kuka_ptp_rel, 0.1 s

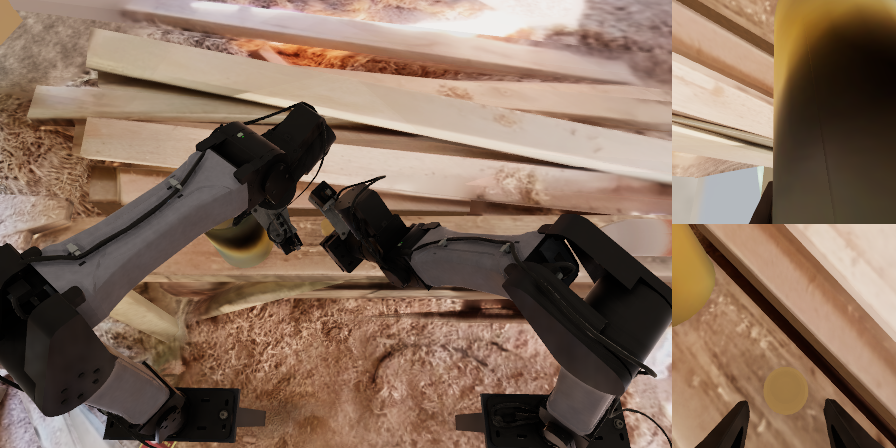R joints 47 109 55 7 0 -1, 309 40 21, 46 49 -74, 74 -68 1, 56. L joints -38 97 82 -64 -37 109, 335 177 164, 48 40 -78, -60 80 4, 11. Camera -8 -5 763, 41 6 -91, 2 -100 -5

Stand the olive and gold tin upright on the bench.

R: PTP_REL {A1 0.06, A2 0.63, A3 0.24, A4 0.43, A5 0.04, A6 0.05}
R: GRIP(55.6)
L: PTP_REL {A1 0.04, A2 -0.06, A3 -0.12, A4 0.10, A5 0.00, A6 0.05}
L: GRIP(0.0)
